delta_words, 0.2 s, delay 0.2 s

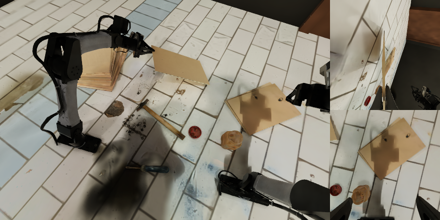R 456 415 253, 12 89 45, 96 0 -27, 92. L -60 568 652, 91 41 9, 39 -90 18, 3. Camera 721, 1 88 47, 100 -2 0

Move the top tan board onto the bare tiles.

R right 0 L right 52 down 5 away 1 tipaway 6 cw 15 tipright 3 close 3
